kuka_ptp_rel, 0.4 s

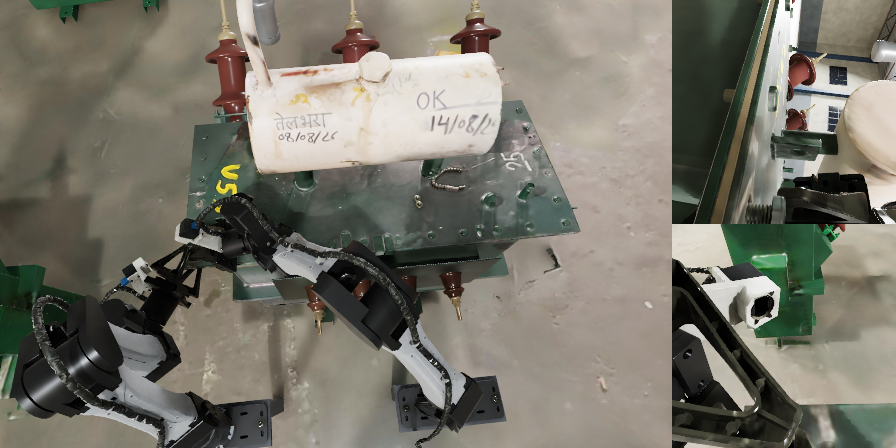R joints 45 135 89 16 -41 -16, 342 267 26, -1 93 -38, 100 -2 -7, 15. L joints 33 114 15 83 61 -81, 332 275 24, 88 -46 -13, 15 1 99, 77. Camera 58 -22 803, 38 -2 -92, -10 -100 -1

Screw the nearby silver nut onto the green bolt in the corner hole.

R: PTP_REL {A1 0.00, A2 -0.24, A3 0.13, A4 -0.41, A5 -0.01, A6 0.00}
R: GRIP(0.0)
L: PTP_REL {A1 0.95, A2 -0.82, A3 -0.25, A4 -1.66, A5 1.03, A6 1.20}
L: GRIP(76.2)
